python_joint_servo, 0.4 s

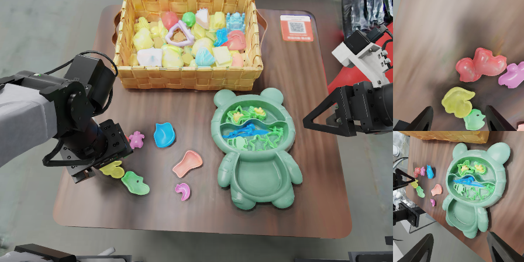R joints 21 72 58 -51 -29 16, 235 -126 169, 16 59 -79, 25 -80 -54, 69. L joints -14 83 46 -53 1 -45, 212 261 40, -1 1 -100, 50 -86 -1, 66. Camera 39 81 573, 41 0 -91, -1 -100 0
right.servo_j([0.369, 1.258, 1.020, -0.894, -0.502, 0.278])
right.gripper.move(0.069)
left.servo_j([-0.251, 1.441, 0.801, -0.924, 0.009, -0.778])
left.gripper.move(0.066)

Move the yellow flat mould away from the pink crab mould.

right.gripper.move(0.070)
left.servo_j([-0.247, 1.484, 0.749, -0.830, 0.013, -0.768])
left.gripper.move(0.064)
